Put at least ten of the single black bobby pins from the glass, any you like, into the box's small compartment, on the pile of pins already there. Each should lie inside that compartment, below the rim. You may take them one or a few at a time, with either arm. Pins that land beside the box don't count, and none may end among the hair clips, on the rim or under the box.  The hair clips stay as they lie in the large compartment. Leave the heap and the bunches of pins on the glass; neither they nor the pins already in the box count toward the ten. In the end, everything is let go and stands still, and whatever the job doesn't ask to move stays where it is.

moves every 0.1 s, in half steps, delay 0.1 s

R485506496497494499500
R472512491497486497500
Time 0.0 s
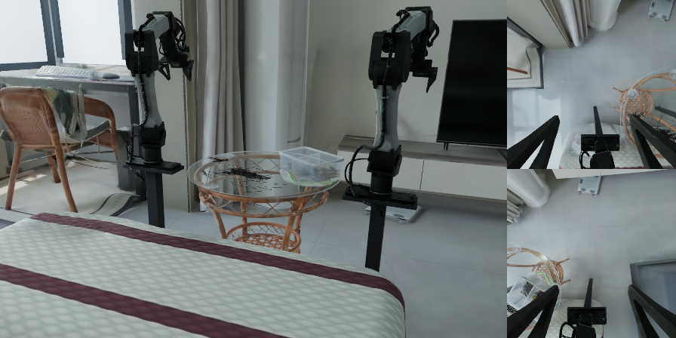C517 R632536601517588543591502459094 L427537686518590541593499463094

R438524480493472494489
R412528468492460493489
R383532457490444489483
R369538450487436486488
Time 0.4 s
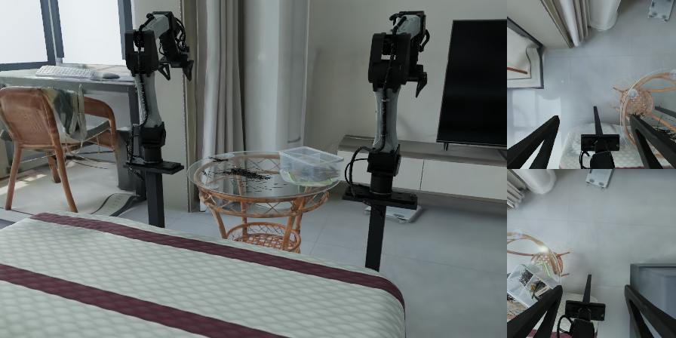C517 R620541598510590542597500477079 L427537686518590541593499463094

R358548447483432486483
R360556441480432485488
R366560434478436486483
R371560432475442485488
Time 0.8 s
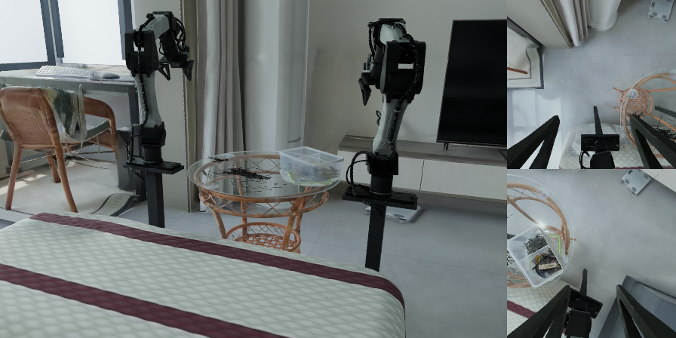C517 R594549591499592539597492522057 L427537686518590541593499463094

R376560432477446484482
R381560434476450482488
R385562438478452481483
R384560446480452481489
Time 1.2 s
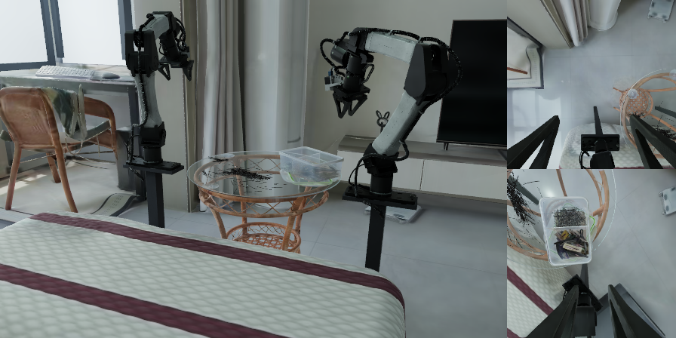C517 R570557581491596527580490560035 L427537686518590541593499463094

R380560450483450482489
R372558456484448485495
R371560459486446489500
R364560459485444492500
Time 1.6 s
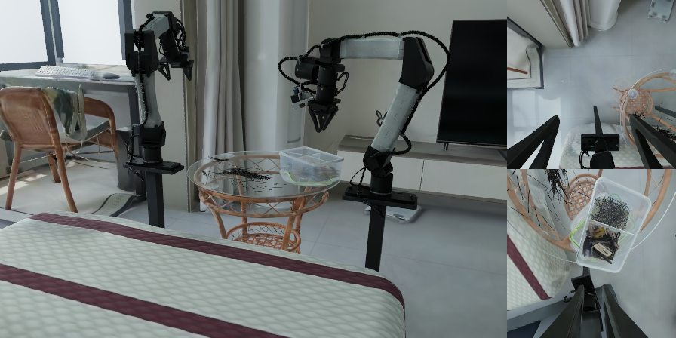C517 R549569572497599514555490583025 L427537686518590541593499463094

R367570460484438494500
R367580460483434497500
R392586466482438499500
R411588471483444501500
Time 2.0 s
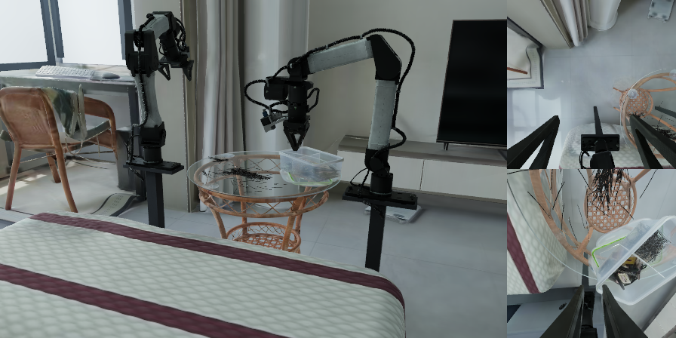C517 R531583567502600506525494597025 L427537686518590541593499463094

R435576479487462506500
R453570480492476506500
R473560480493488503500
R484552479493492499500
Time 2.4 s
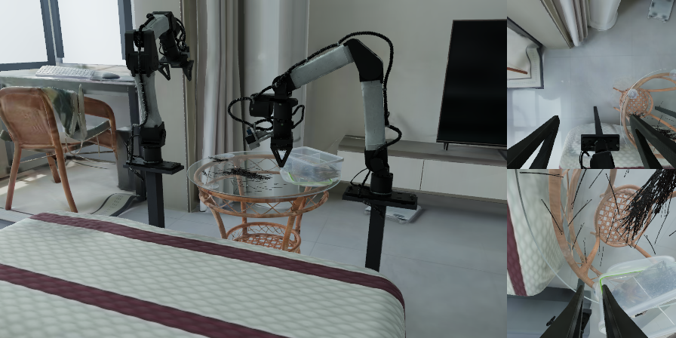C517 R523593566499600504512496599025 L427537686518590541593499463094

R492534482493496499500
R497520484493496499500
R503514483492496497500
R508512483493496494500
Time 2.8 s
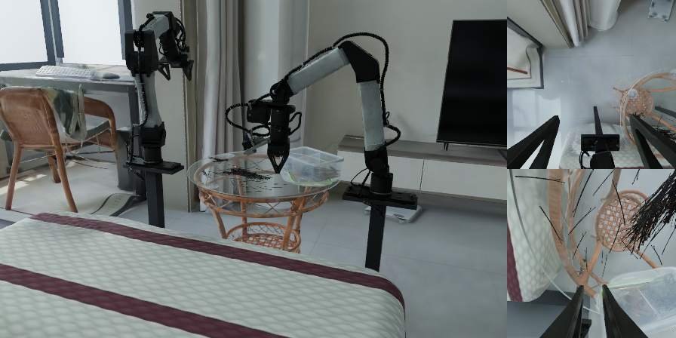C517 R520597566497600504511496599025 L427537686518590541593499463094

R509512482492496493500
R511512482492496493500
R511512482492496493500
R509512482493496494500
R509512482493496494500
R511512482492496493500
R511512482492496493500
R511512482492496493500
R511512482492496493500
R511512482492496493500
R511512482492496493500
R511512482492496493500
R511512482492496493500
R510510484493498494500
R510508489494498496500
R510506493
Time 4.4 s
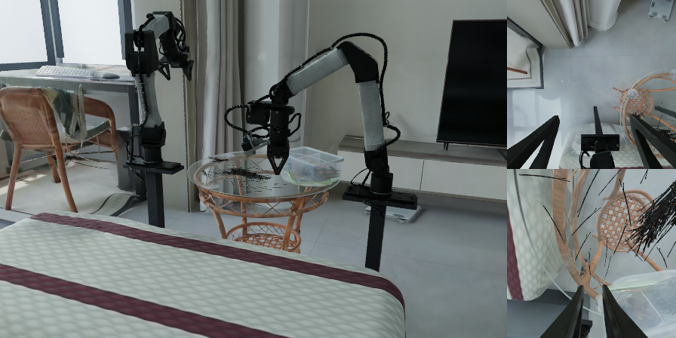C517 R520598564498600502510498600025 L427537686518590541593499463094

R508502494
R505502497
R505500497
R505500497
R505500497
R501514497
R497526497
R494538496
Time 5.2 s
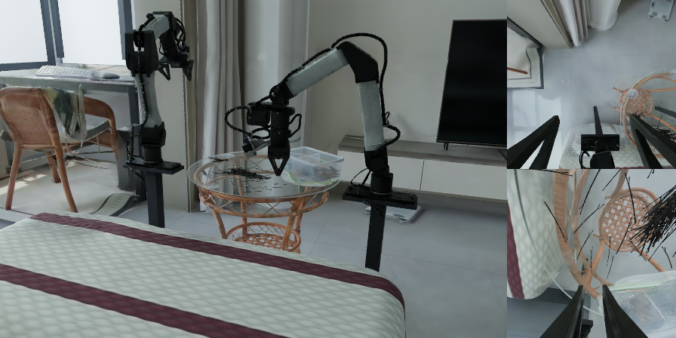C517 R521599564499600501509499600025 L427537686518590541593499463094

R490544498
R488540499
R489536501
R489532501
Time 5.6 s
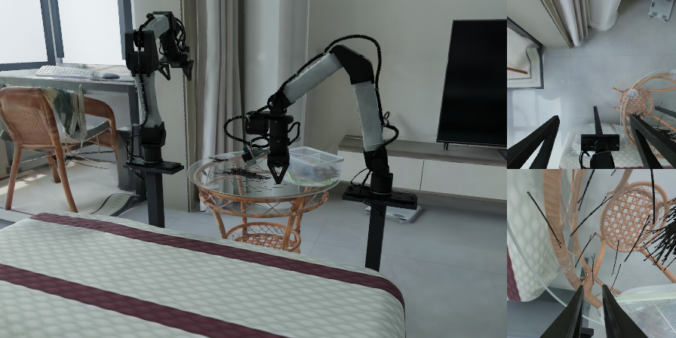C517 R521605563501600500509500600025 L427537686518590541593499463094

R492530502
R492530502
R492528502
R496526500
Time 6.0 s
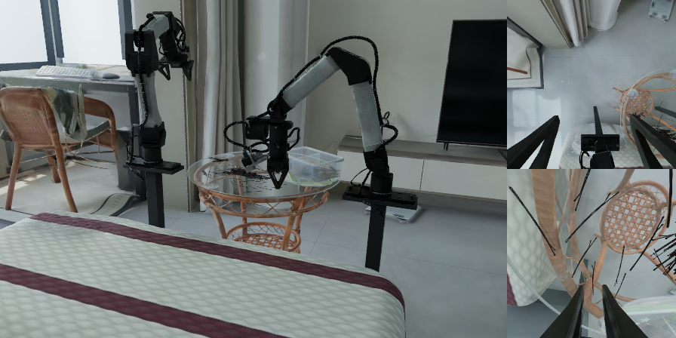C517 R521609563500600500509500600025 L427537686518590541593499463094

R496524500
R496524500
R496524500
R496526500
R496524500
R496524500
R496524500
R496520500
R496514500
R496514500500502500475
R496516500500502500475
R498516501500502500491
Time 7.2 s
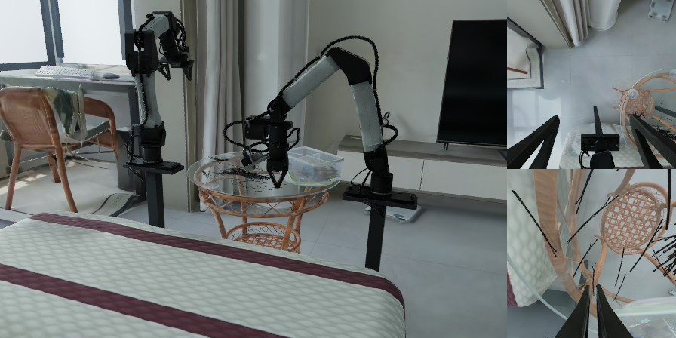C517 R520609563499600500508500600001 L427537686518590541593499463094

R501514502
R501514502
R501516502
R501488502
R501462502
R505412515502488499500
R507364530502476499500
R521342565503460501500
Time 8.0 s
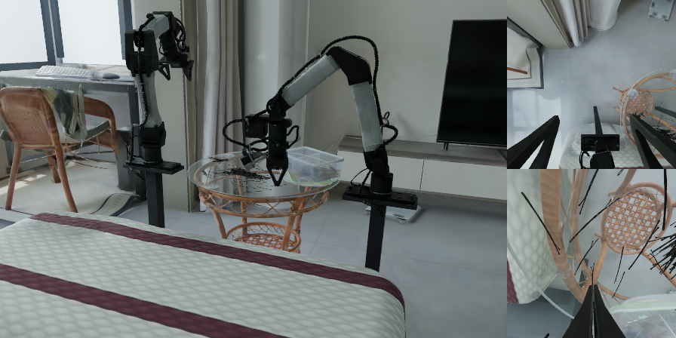C517 R520605563500600500505500600001 L427537686518590541593499463094

R546344595503450501500
R582380614499442494500
R600410617499436489500
R610442614498430490500
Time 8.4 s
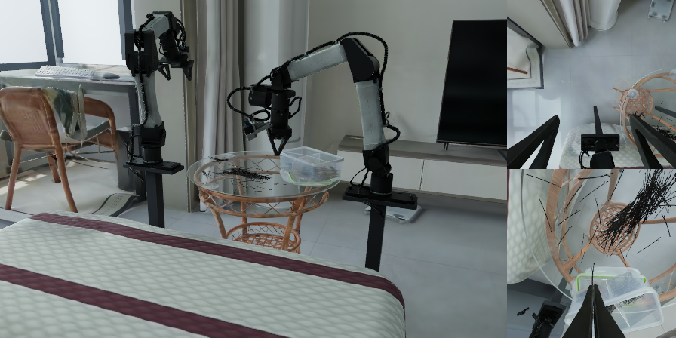C517 R523585580496600501486498599001 L427537686518590541593499463094

R612462613499426494500
R597482596500430496500
R580492578501436497500
R550504550501452497500
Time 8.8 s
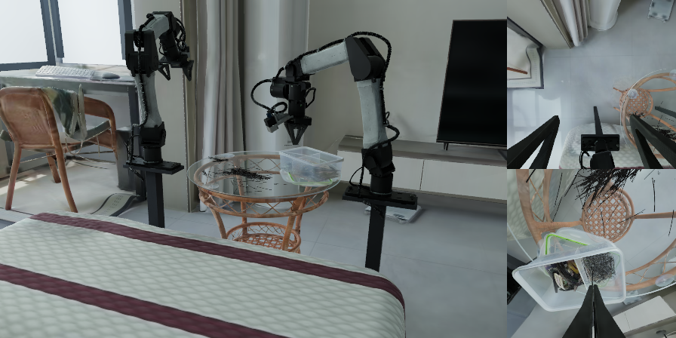C517 R541582601499600500457499590001 L427537686518590541593499463094

R530514530501466497500
R515512517499480498500
R510510511501490497500
R508504507
